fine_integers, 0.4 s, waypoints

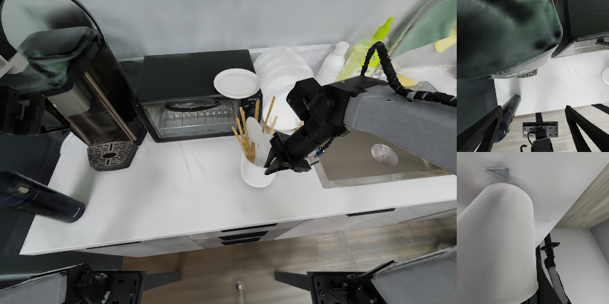R 264 -106 318, -19 54 -82, -96 -26 5, 8. L 275 349 483, 43 -2 -90, -2 -100 1, 93. Camera 54 -5 744, 53 0 -85, 0 -100 0
26374,-10557,31784,-21556,16671,7093,840,27518,34862,48316,30538,-301,6873,9320

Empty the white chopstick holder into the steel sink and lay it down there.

26891,-10429,35779,-21565,16314,6847,0,27516,34862,48322,30538,-301,6876,9320
